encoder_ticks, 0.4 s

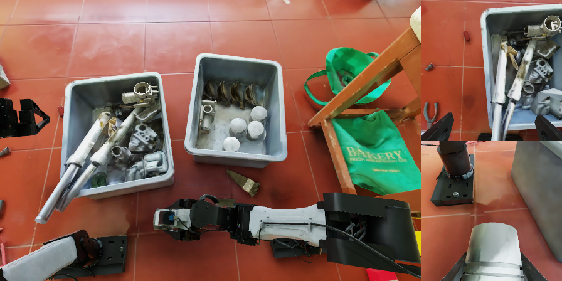R joints 78 94 29 33 -6 -4, 67 86 69, 7 84 -54, 100 -9 -1, 55. L joints 14 77 97 -85 7 10, 272 357 310, 43 -1 -90, 3 -100 2, 95. Camera 40 -2 719, 38 -7 -92, -8 -100 5
2934,3120,2377,2420,1978,2006,55,2207,2928,3147,1085,2123,2166,95

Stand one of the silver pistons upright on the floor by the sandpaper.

2933,3117,2381,2424,1975,2005,15,2207,2928,3147,1085,2123,2166,95
